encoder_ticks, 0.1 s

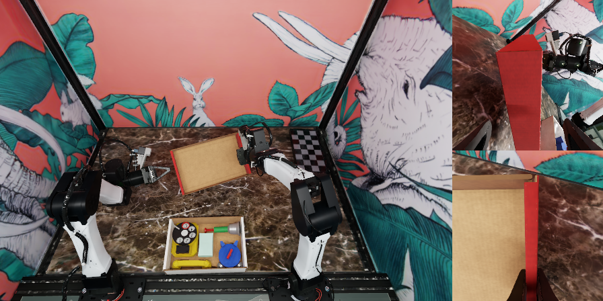R joints 19 106 76 -13 -1 -1, 483 -140 122, 68 23 -70, 33 -94 1, 9. L joints 4 116 44 66 74 -46, 394 165 124, 33 -94 -2, -57 -22 79, 79. Camera -126 -58 870, 64 -1 -77, -1 -100 0
2263,3257,2910,1902,2038,2042,9,2089,3365,2546,2797,2894,1522,79

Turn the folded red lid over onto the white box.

2256,3228,2911,1919,2042,2044,0,2089,3357,2554,2834,2906,1497,80
